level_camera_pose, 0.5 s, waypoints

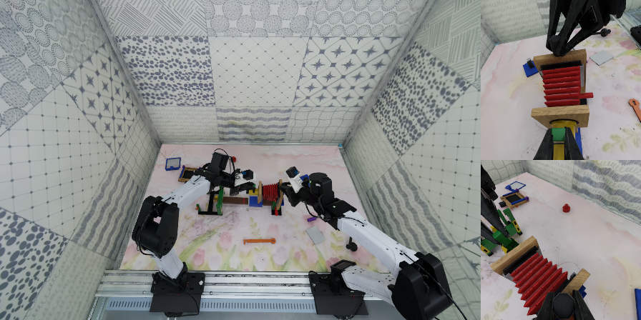R 182 709 421, -57 51 65, 75 0 66, 17. L 50 721 429, 89 45 4, -5 18 -98, 11. Camera 906, 0 78 62, 100 0 0
R546677355443551565575500566017 L513680357589545504495518402011

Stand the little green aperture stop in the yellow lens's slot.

R545677355443551565575500566000 L512681356588547502494515401000
